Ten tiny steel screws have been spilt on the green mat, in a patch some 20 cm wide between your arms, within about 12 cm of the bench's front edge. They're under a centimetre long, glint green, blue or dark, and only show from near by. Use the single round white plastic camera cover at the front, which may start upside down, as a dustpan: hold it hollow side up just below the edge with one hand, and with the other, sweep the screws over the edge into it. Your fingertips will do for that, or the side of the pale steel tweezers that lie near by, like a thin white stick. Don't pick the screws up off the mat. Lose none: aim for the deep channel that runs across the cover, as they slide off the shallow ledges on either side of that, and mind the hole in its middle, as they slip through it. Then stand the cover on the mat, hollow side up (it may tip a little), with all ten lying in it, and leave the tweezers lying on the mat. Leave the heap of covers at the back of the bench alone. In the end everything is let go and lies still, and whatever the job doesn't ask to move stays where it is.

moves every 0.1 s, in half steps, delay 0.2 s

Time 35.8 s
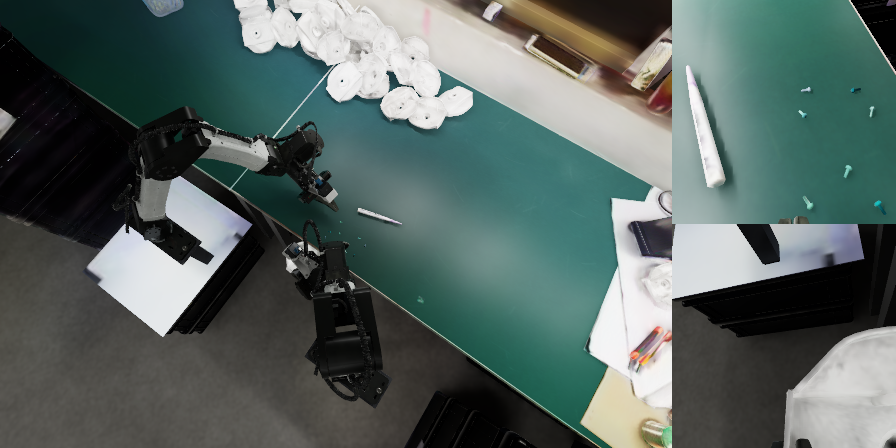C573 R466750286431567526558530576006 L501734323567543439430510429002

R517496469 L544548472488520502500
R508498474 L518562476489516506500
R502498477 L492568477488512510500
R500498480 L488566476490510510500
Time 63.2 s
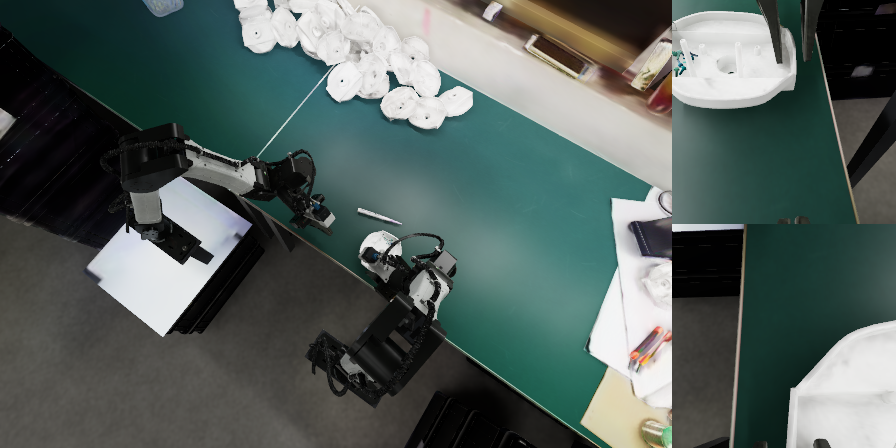C573 R517739286440570539558505581020 L495733306567548443435499424003

R503494508
R503494508
R503494508
R503490508
R503486508
R503480508
R503472508
R504456509
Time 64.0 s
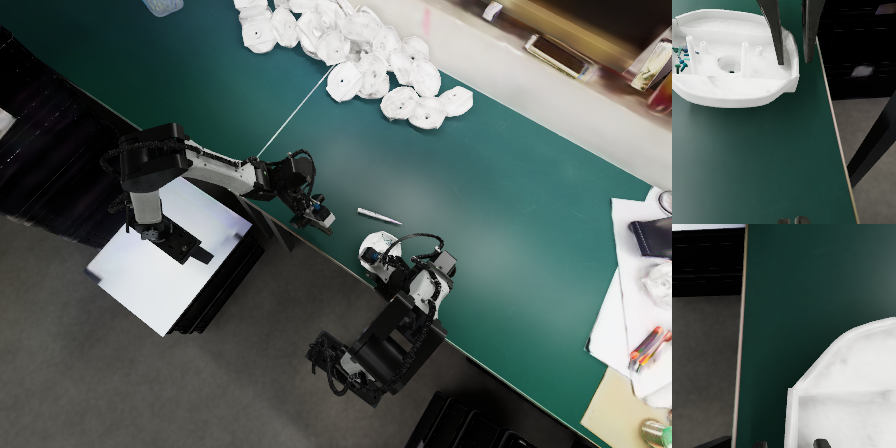C573 R517739286440570538558506581020 L495733306567548443435499424003

R504444509
R506430509506500499500
R505426505
R520426500
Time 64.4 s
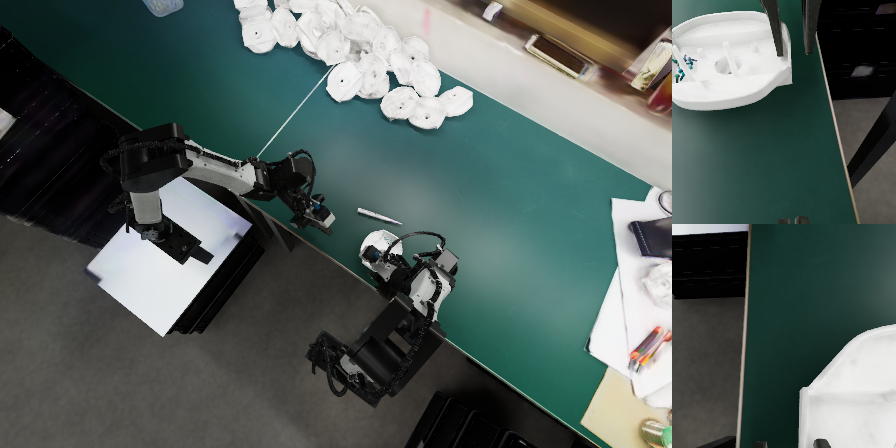C573 R517736287439570538558507581020 L495733306567548443435499424003

R535430494
R547436490
R542446486
R532460484500494500500
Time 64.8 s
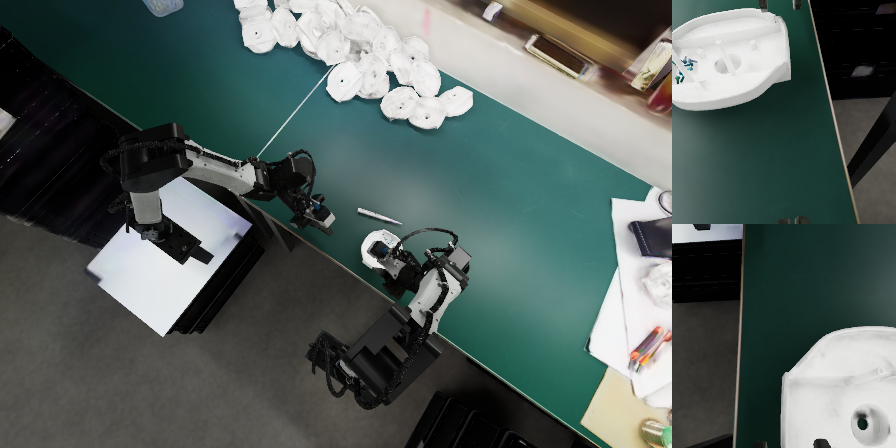C573 R522727287441570540560505580020 L495733306567548443436499424003

R523474484498494502500
R516480485498494502500
R512482488498494500525
R510484490498494500525
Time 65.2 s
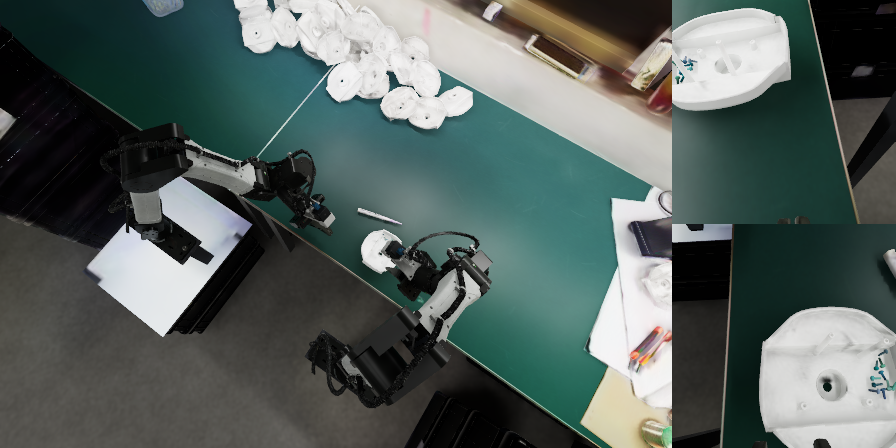C573 R529721286441569542561504579020 L495733306567548443436499424003

R513484494498494500513
R515486493
R515484493
R513484492
